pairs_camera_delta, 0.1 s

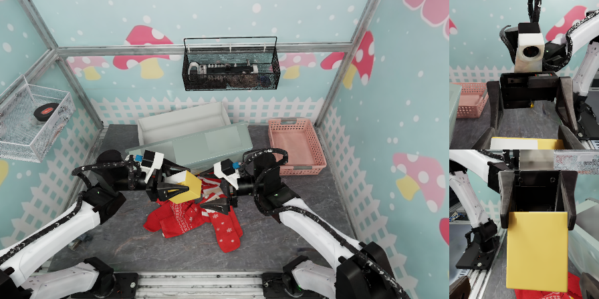R -56 115 654, -99 11 1, -8 -77 64, 93. L -111 83 630, 100 -1 1, 1 77 -64, 53. Camera 881, 0 -62 -78

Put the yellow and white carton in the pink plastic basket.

R: position x=-22 y=-7 z=+9 rotation rx=+1.0 ry=+2.0 rz=+3.6 grip=+1 | L: rotation rx=+0.2 ry=+0.0 rz=+0.0 grip=-7
